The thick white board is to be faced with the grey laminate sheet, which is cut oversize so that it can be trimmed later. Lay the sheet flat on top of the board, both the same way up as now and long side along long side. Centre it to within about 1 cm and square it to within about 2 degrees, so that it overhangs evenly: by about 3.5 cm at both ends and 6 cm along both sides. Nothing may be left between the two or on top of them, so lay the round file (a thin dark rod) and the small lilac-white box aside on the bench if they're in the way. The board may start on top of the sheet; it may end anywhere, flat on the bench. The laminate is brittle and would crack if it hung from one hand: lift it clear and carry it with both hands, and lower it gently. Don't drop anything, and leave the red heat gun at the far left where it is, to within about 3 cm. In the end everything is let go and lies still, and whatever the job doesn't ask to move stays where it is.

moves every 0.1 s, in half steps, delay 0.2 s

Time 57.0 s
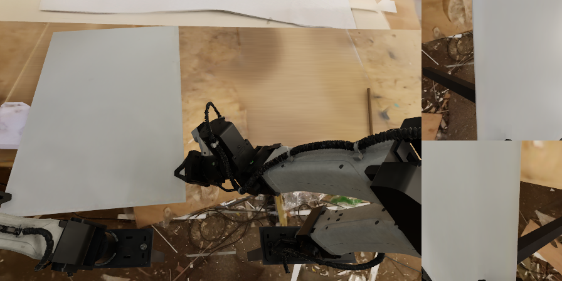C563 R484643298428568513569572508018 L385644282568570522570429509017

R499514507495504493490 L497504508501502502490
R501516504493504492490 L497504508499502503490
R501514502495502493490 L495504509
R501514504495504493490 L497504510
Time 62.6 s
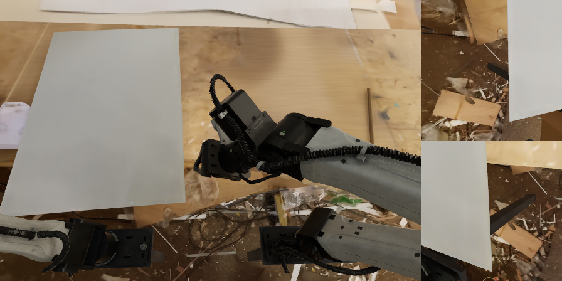C563 R500627296450586513587550507044 L369628278534591522593463508044

hold
hold
hold
hold
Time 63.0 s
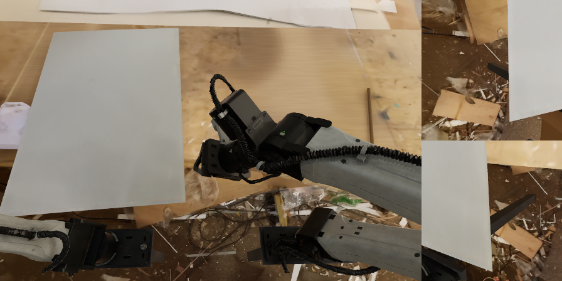C563 R500627296450586513587550507044 L369628278534591522593463508044

hold
hold
hold
hold
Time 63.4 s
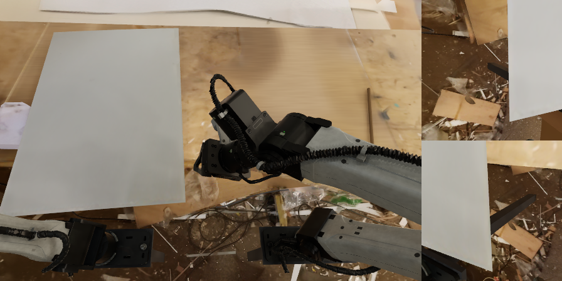C563 R500627296450586513586550507044 L369628277534591522593463508044

hold
hold
hold
